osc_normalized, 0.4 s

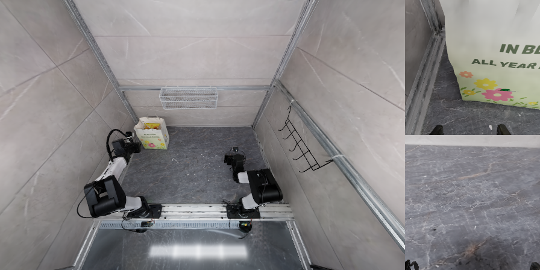R 369 -289 80, 90 -5 -43, -4 -100 4, 92. L 398 428 184, 83 7 -55, 8 -100 -1, 42. Camera -118 -56 906, 64 0 -77, 0 -100 0

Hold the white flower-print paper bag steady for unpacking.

[0.000, 0.000, 0.000, 0.000, 0.000, 0.000, -1.00, 0.245, 0.175, 0.367, -0.003, 0.117, -0.077, 0.09]
